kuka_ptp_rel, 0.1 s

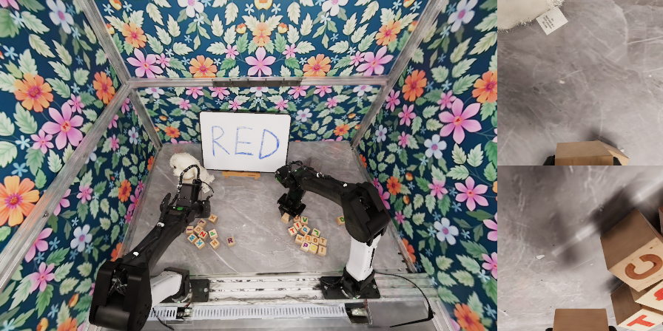R joints 31 111 79 -64 -12 70, 260 -106 58, -21 12 -97, -62 -78 4, 29. L joints -10 68 37 -25 1 -9, 293 250 95, 52 -10 -85, -5 -99 9, 30. Camera -100 61 875, 62 -1 -79, -2 -100 0

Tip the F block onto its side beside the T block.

R: PTP_REL {A1 -0.26, A2 -0.40, A3 0.36, A4 -0.86, A5 -0.05, A6 -0.28}
R: GRIP(0.0)
L: PTP_REL {A1 -3.94, A2 0.74, A3 0.67, A4 -0.38, A5 -2.38, A6 -3.10}
L: GRIP(0.0)
